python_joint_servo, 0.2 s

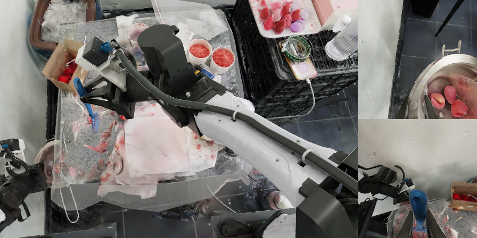R joints 33 100 66 7 -49 -8, 318 134 221, 6 95 -29, 97 -13 -22, 16. L joints 41 97 14 21 21 29, 226 348 -48, 56 1 -83, 11 -99 6, 18. Camera 118 1 682, 28 -8 -96, -10 -99 5
right.servo_j([0.580, 1.747, 1.148, 0.117, -0.860, -0.143])
right.gripper.move(0.016)
left.servo_j([0.717, 1.698, 0.240, 0.358, 0.375, 0.500])
left.gripper.move(0.018)

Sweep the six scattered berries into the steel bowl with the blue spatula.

right.servo_j([0.509, 1.799, 1.184, 0.049, -1.024, -0.295])
right.gripper.move(0.000)
left.servo_j([0.662, 1.728, 0.286, 0.373, 0.343, 0.442])
left.gripper.move(0.001)
